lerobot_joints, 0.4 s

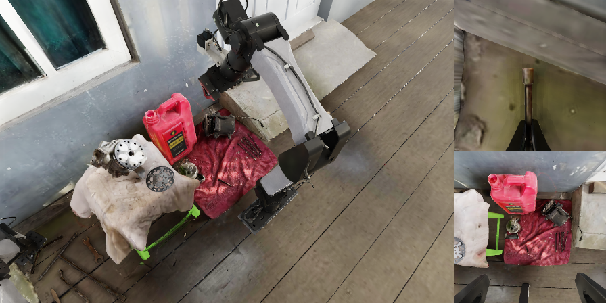R joints -12 76 99 -83 -7 -12, 279 -337 528, 50 3 -87, 3 -100 -1, 92. L joints 12 157 91 5 -4 -8, 516 426 22, 45 17 -88, 34 -94 0, 7. Camera -120 -17 1014, 39 -34 -85, -66 -75 -1
{"right_j1.pos": -12.3, "right_j2.pos": 76.4, "right_j3.pos": 99.3, "right_j4.pos": -83.4, "right_j5.pos": -6.7, "right_j6.pos": -11.9, "right_grip.pos": 100, "left_j1.pos": 12.1, "left_j2.pos": 156.6, "left_j3.pos": 90.9, "left_j4.pos": 4.6, "left_j5.pos": -3.9, "left_j6.pos": -7.6, "left_grip.pos": 8}

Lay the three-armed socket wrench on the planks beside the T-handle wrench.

{"right_j1.pos": -12.3, "right_j2.pos": 76.4, "right_j3.pos": 99.3, "right_j4.pos": -83.4, "right_j5.pos": -6.7, "right_j6.pos": -11.9, "right_grip.pos": 100, "left_j1.pos": 12.0, "left_j2.pos": 158.7, "left_j3.pos": 91.9, "left_j4.pos": 5.5, "left_j5.pos": -3.8, "left_j6.pos": -7.6, "left_grip.pos": 0}
